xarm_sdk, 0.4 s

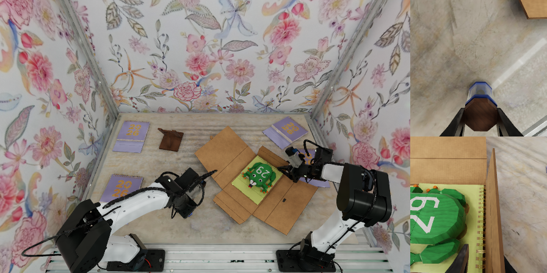R 371 -293 50, 53 61 -59, 74 -67 -2, 26. L 178 131 58, 15 -15 -98, -71 -71 0, 34. Camera -136 65 878, 64 -1 -77, 0 -100 1
right.set_servo_cartesian([371.2, -292.7, 50.3, -178.5, -53.7, 46.9])
right.set_gripper_position(237)
left.set_servo_cartesian([177.6, 131.2, 58.4, -179.9, -12.5, -45.1])
left.set_gripper_position(313)

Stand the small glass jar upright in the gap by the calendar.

right.set_servo_cartesian([371.3, -292.7, 50.4, -178.6, -53.8, 46.8])
right.set_gripper_position(236)
left.set_servo_cartesian([178.1, 130.8, 58.4, -179.9, -12.7, -45.1])
left.set_gripper_position(289)
